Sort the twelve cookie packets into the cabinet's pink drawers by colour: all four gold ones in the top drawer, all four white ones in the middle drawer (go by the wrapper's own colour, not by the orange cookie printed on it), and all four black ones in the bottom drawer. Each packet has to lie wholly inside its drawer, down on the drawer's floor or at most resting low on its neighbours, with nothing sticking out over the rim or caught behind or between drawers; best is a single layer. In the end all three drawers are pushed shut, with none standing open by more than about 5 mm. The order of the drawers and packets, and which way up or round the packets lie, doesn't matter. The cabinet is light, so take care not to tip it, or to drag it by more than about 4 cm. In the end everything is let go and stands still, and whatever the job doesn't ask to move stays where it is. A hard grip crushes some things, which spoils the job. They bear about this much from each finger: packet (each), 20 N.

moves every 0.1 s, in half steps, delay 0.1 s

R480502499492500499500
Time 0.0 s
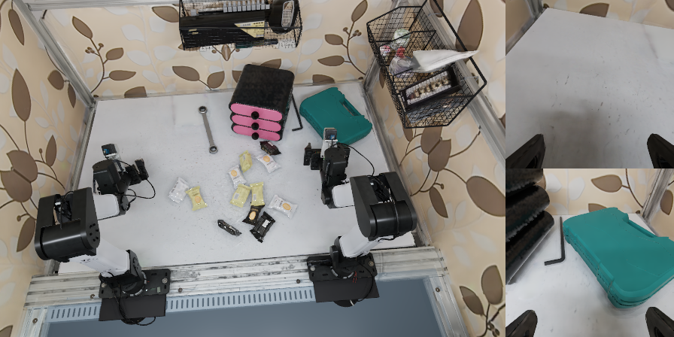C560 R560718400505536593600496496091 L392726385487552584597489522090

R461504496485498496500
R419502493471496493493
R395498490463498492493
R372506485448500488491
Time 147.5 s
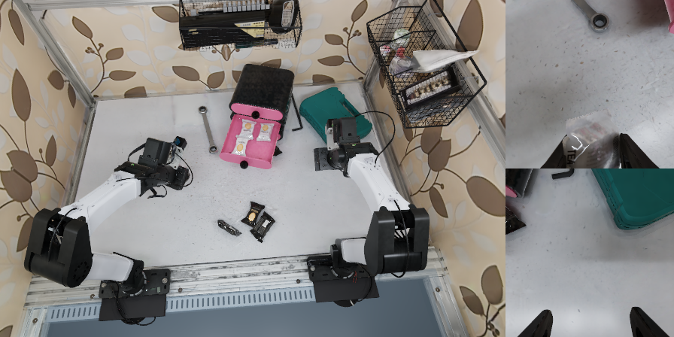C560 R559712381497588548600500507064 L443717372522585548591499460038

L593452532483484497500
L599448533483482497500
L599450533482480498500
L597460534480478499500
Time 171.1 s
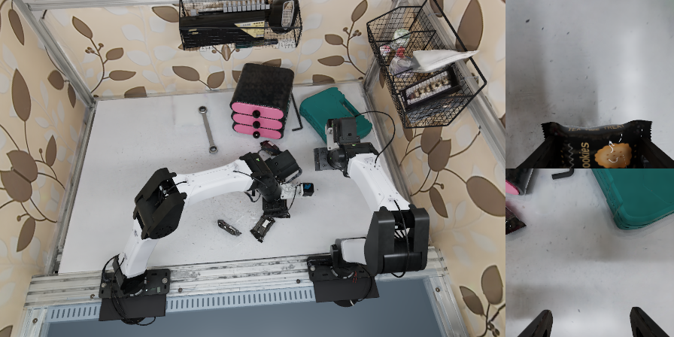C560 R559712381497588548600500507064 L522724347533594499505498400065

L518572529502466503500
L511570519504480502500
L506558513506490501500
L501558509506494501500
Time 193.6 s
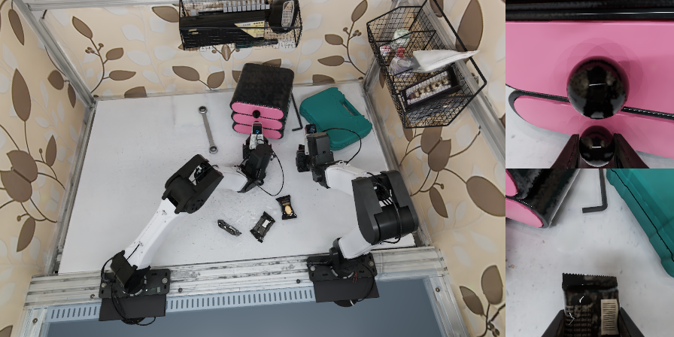C560 R545727396491572569599500513037 L501735422499523597600502501028

L502502499500500500507
L496498481503500498500
L492494461504498495500
L484494435
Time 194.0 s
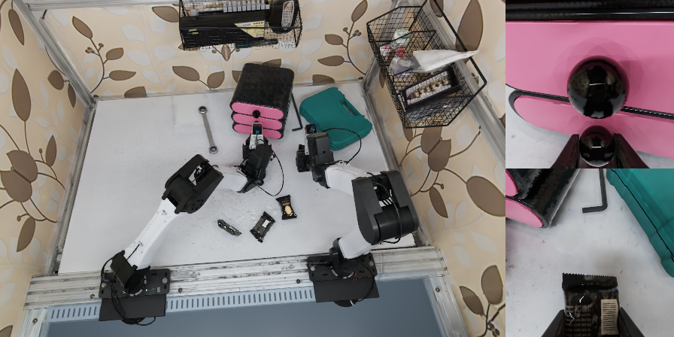C560 R545727396491572569599500513037 L501735422499522598600501501028

L476496417
L472496407
L472496407
L472496407
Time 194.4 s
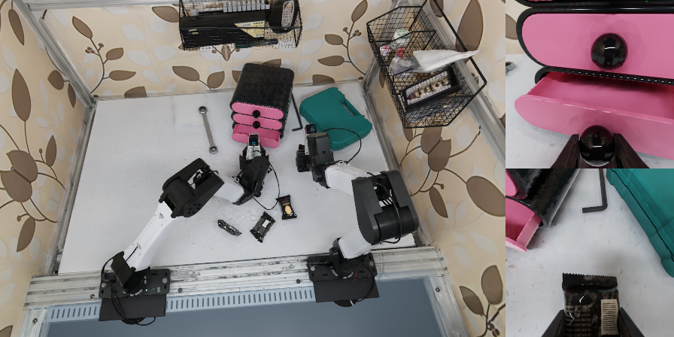C560 R545727396491572569599500513037 L499735410499521598600500501028

L472496407
L472496407497496500500
L473498406497498502500
L477498418
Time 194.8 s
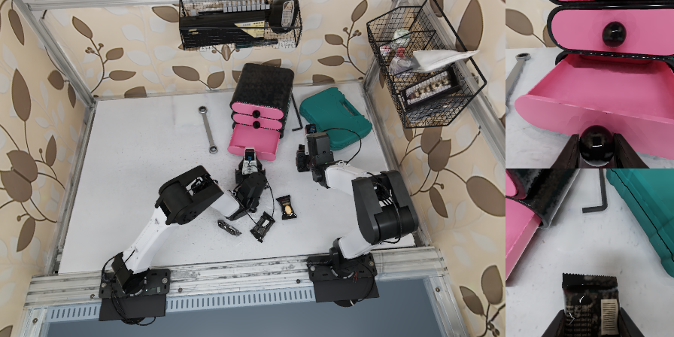C560 R545727396491572569599500513037 L495735396499521598600500501028

L478498430
L484498445
L485498454495500503500
L489496466
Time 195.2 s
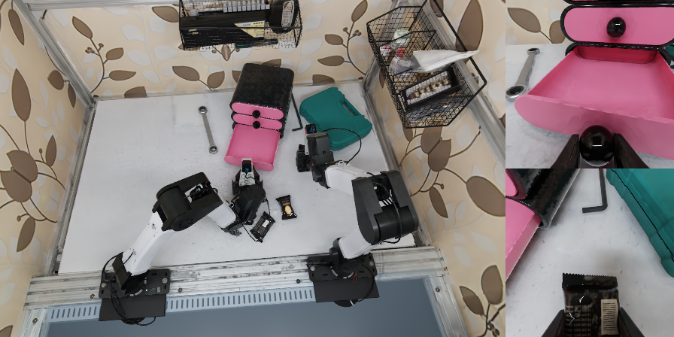C560 R545727396491572569599500513037 L493735387499521598600500501028

L489496478
L492498486
L492498489
L494498487
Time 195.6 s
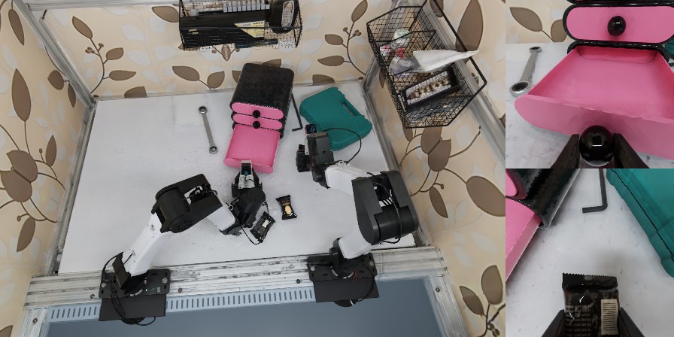C560 R545727396491572569599500513037 L493735385499521598600500501028

L494498487
L493498490
L494496495
L496498498
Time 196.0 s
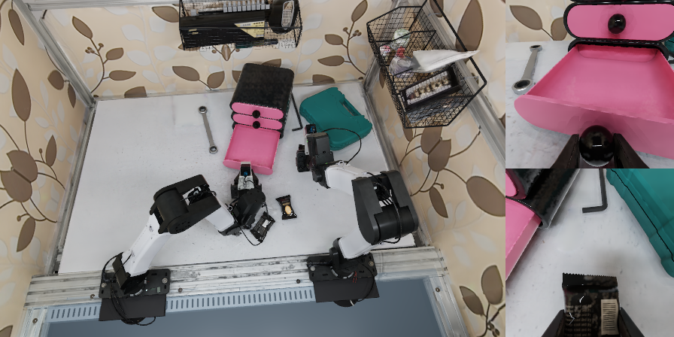C560 R545727396491572569599500513037 L493735383499523597600501501028

L497498500
hold
hold
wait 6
L498496501503500500514
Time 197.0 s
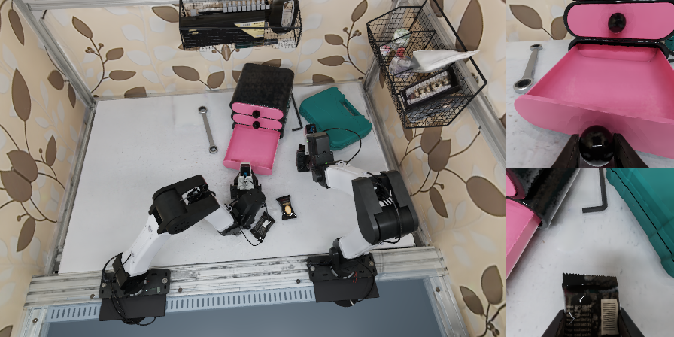C560 R545727396491572569599500513037 L492735383499523597600501500028

L498498501503500500510
L501494502502498499515
L505490504504498495509
L504470492503498493506
